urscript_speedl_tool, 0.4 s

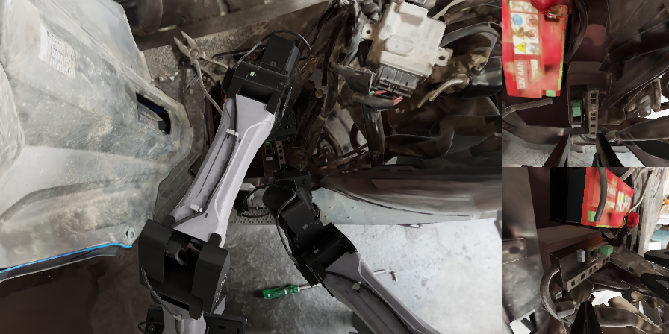R 30 717 121, -12 67 73, -8 -74 67, 0. L -5 686 192, 7 100 3, 99 -7 12, 26. Camera 785, -6 98 17, 100 6 0

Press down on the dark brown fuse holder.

speedl(in_tool([0.000, -0.001, 0.000, 0.01, 0.00, 0.00]), a=5) # right
rq_move(255) # right
speedl(in_tool([-0.002, 0.000, 0.000, -0.01, 0.00, 0.01]), a=5) # left
rq_move(184) # left
